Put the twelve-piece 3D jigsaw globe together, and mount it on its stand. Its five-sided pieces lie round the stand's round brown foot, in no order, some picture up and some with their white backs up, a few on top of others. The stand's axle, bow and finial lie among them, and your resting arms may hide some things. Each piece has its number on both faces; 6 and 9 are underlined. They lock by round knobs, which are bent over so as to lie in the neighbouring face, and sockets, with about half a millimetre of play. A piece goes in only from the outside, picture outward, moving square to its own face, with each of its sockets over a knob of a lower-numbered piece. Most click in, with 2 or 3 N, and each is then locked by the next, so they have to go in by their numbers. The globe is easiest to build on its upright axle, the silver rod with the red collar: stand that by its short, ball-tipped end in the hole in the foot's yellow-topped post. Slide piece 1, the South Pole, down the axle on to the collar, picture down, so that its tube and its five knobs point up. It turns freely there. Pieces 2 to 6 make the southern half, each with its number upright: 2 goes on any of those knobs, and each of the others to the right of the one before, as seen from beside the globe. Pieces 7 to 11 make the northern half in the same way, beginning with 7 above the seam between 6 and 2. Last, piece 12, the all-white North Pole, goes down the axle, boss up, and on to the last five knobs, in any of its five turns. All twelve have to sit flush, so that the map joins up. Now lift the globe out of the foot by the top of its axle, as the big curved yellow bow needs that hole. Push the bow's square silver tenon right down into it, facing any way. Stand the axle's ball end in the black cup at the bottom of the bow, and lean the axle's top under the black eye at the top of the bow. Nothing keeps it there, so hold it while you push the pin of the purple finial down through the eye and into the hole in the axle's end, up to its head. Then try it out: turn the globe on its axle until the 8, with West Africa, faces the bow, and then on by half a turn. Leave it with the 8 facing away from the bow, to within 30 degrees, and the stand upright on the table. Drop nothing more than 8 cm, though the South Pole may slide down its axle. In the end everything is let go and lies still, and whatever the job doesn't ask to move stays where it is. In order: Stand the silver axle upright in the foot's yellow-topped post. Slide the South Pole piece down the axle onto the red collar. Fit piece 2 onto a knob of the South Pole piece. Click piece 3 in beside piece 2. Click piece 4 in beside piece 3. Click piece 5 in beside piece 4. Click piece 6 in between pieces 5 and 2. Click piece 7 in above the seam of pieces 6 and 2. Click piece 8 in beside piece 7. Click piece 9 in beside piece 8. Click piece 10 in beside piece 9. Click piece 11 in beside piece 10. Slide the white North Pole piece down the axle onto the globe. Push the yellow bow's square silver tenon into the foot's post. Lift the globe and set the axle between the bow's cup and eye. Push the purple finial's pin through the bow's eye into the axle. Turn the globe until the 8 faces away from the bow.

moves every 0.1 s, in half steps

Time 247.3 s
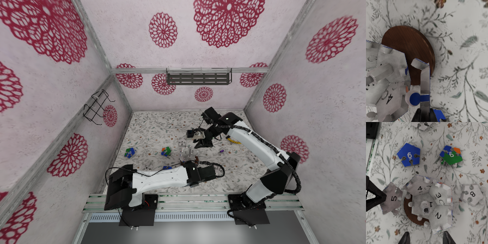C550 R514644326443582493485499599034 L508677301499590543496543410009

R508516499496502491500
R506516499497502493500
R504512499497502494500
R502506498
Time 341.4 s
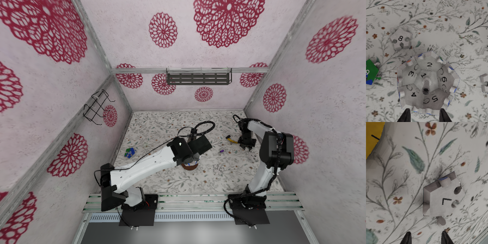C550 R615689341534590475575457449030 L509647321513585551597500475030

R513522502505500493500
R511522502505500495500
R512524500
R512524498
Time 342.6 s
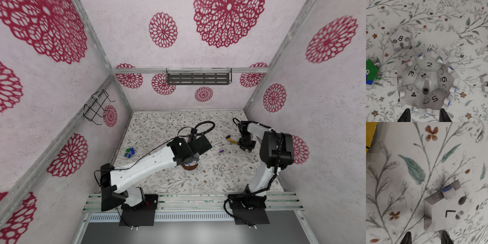C550 R617694340537590476574456448030 L509647321513585551597500475030

hold
hold
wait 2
R501504496498500500500
R502508491496502501500
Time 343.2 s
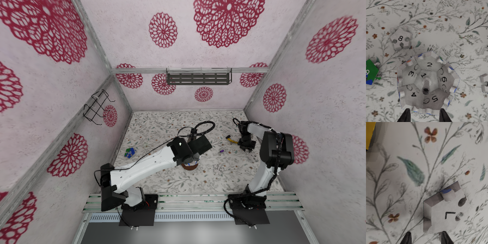C550 R617695340537590477574456448030 L509647321513585551597500475030

R504512491
R505516493
R505516495
R506516497
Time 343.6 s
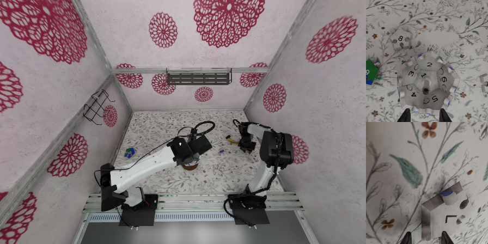C550 R618697339537589475573455448030 L509647321513585551597500475030

R504510499
R502506502
hold
hold
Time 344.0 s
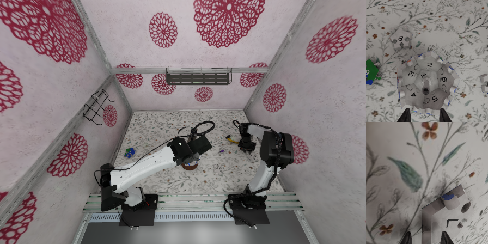C550 R618698339537590475573456448030 L509647321513585551597500475030

hold
hold
R500500500500500500470
R500500500500500500470
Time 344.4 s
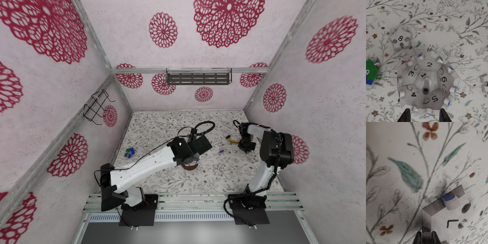C550 R618698339537590475573456448009 L509647321513585551597500475030

R500500500500500500490
R500500500500500500493
R500500500500500500493
R500500500500500500493
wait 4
R498476500 L493480497487494494505
R498452500 L485460495475488486505
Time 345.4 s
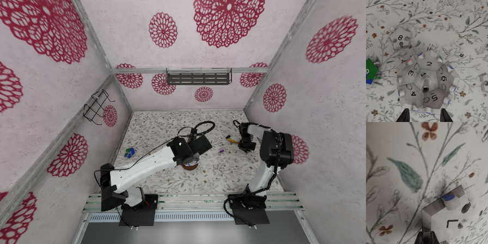C550 R618698338537589475573455449008 L509646320514586549597499475033

R488434512507500503493 L482442491464484480508
R476418525513498504493 L478440490457480479506
R459412540524498508493 L478464482455484486508
R444410547533500512493 L481488477455488490506
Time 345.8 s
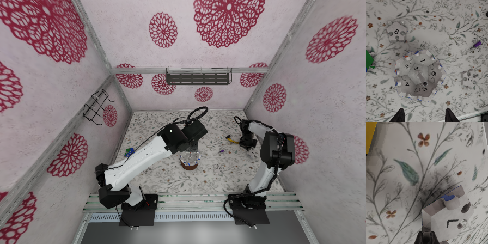C550 R617690342537590478574457448008 L507635321521590538598483485043

R434416549536500518493 L485500476460490493500
R428418548538502519493 L488504480466492494506
R427418546539504523493 L493500485471492495505
R425418547539504523493 L496500489475492495500
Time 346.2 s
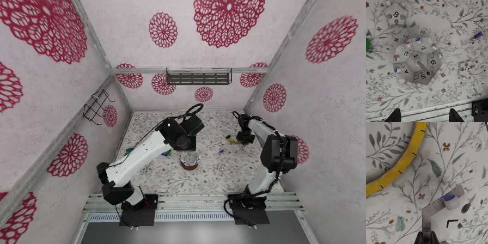C550 R610683348532594491577468444008 L506635320522594527597479491049

R419418548539502525493 L497500493477492494506
R414418549542502527493 L497502494477492494506
R419426544540500527493 L497502494477492494500
R413432547542500531493 L500506500472490491506
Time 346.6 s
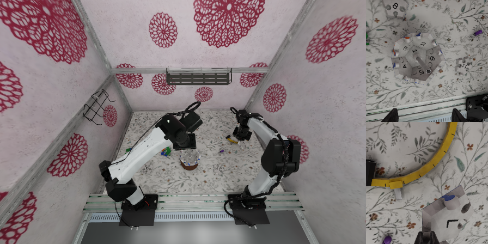C550 R599675353522597505580485442008 L505635320524595520597476498055

R408436554545498532493 L500512502465486488506
R418444552542498531493 L500512502468486490500
R410450553543496533493 L502516502463486487505
R404456555545496536493 L506518501461486485505
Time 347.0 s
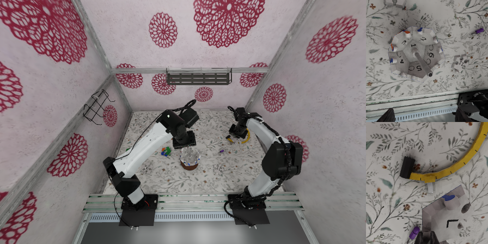C550 R589672358512598518581501442008 L505637322527596509596472508063

R413462547541496533493 L504514501465486486500
R405458548542494537493 L507516505464486484506
R400454553546492538493 L509516504462484483506
R409450548543492535493 L507514505464486484500
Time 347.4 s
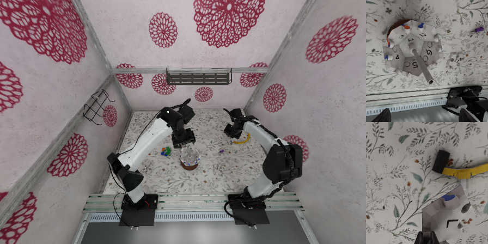C550 R578673362499596529582517445008 L505640325533594498593468520069

R401444545544490539493 L505518507462484483506
R395438546545488542493 L508516509460482481505
R406438542542490539493 L507512505464484482500
R397432538542486541493 L505514507462484481506
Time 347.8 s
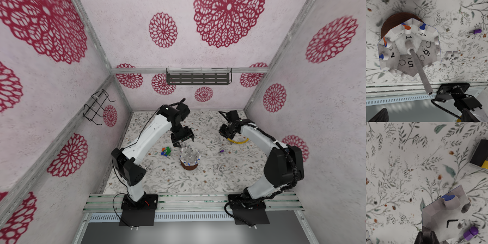C550 R567673364486591538581532451008 L505643328540591489588465532075

R393424536545484544493 L508512509461482479506
R404424532540486541493 L505510507464484480500
R397416527541484543493 L504512511461482479505
R393410524543482545493 L505512513459482477505
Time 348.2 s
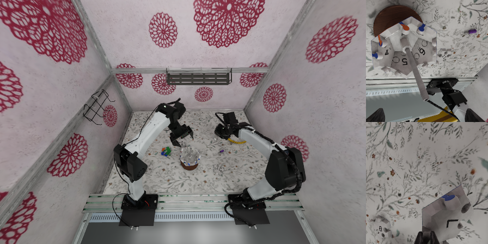C550 R556672366473585545578547459008 L504644332548586481582463544082

R404414518540482541493 L504510509463484478500
R398408511541478545493 L503510514463482476506
R394400508541476547493 L503506514461480475506
R405402506539478544493 L502504512465482476500
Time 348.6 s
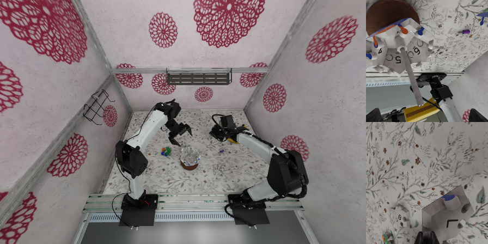C550 R545670364459577550574560468008 L503646336557578476574462555088

R400396498539476546493 L499504518463480476506
R399390491539474548493 L500502520460480473506
R411394490537476544493 L501500516465482474500
R407388481537472546493 L496498521462480472500
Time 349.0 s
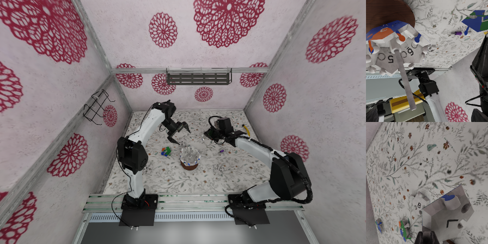C550 R535667361445567551567571478008 L502648341566570474566463566093

R406382475537470548493 L496492523462478471500
R416388475537472544493 L497492519464480472500
R414382465537468546493 L492492524464478470500
R415378459537466548493 L491490526464478468500
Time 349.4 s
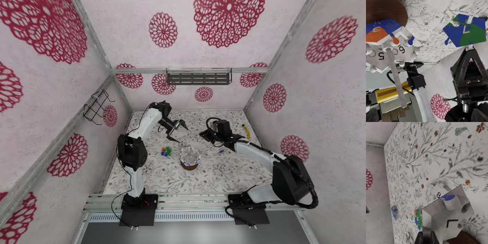C550 R526663357433556548559580489008 L500648345575561474555463575093

R424384461535470544493 L492490524466480470500
R427382457535468544493 L490492524466480472500
R437384457534470542493 L494490522468482471500
R442386454532472541493 L493488520469482473500
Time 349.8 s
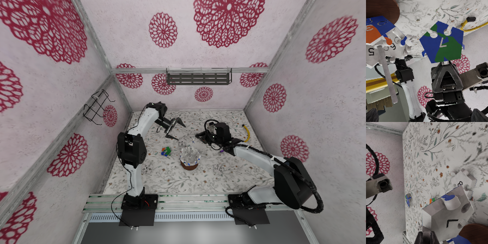C550 R519659351422545544549587498008 L497648350582552476545465582093

R447388457531472537493 L493490518471484475500
R455394466531476533493 L496492511474486479500
R467402476528482527493 L500492508476488478500
R474412480525486524493 L501492508476490480500
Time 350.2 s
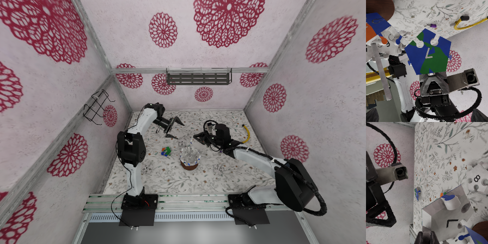C550 R515656348417539541543590503008 L496648352586546478539467586093

R479416484524486522493 L503492507478490482500
R479418484524488520493 L503494507479490484500
R481418485522488520493 L509494502481492485500
R481420485522488520493 L512496500481494485500
